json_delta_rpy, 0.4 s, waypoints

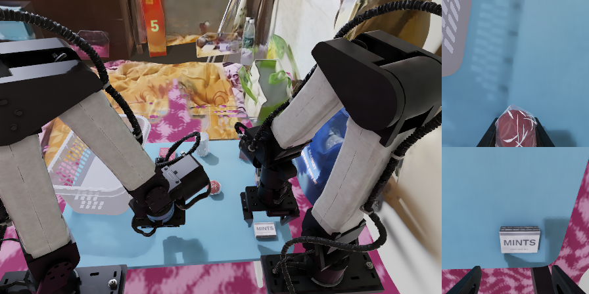R 156 -167 56, -3 -2 -100, -1 -100 2, 74. L 185 72 60, 47 5 -88, 1 -100 -5, 33. Camera -249 0 666, 73 -9 -67, -9 -100 4

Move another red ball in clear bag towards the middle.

{"right": {"position": {"x": 4.4, "y": -1.7, "z": 0.6}, "rotation": {"roll": 0.4, "pitch": -1.3, "yaw": 0.5}, "grip": 0.79}, "left": {"position": {"x": 5.8, "y": -9.0, "z": 3.5}, "rotation": {"roll": -2.3, "pitch": -1.2, "yaw": -0.6}, "grip": 0.33}}
